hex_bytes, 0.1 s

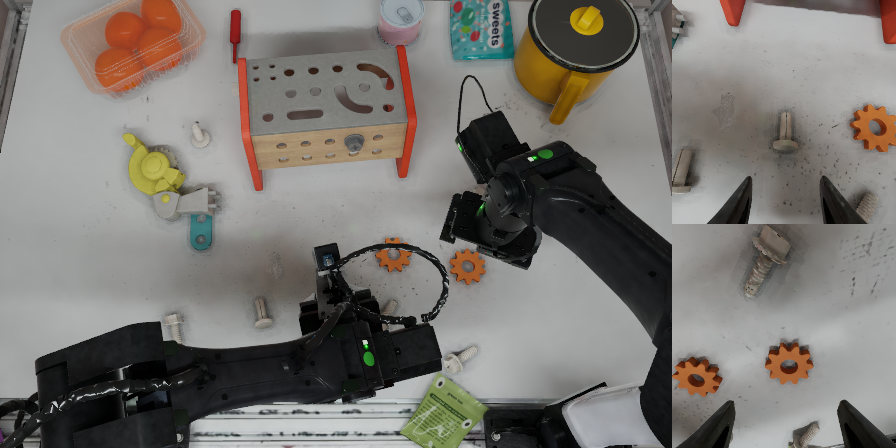R 210 793 246, -1 100 1, 94 1 -34, 74. L 3 809 173, -12 75 65, 98 -2 21, 47. Camera 876, 1 94 33, 100 -1 0

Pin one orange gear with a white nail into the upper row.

7FA7FA82680080080034B7F280982B8047FA7FA828
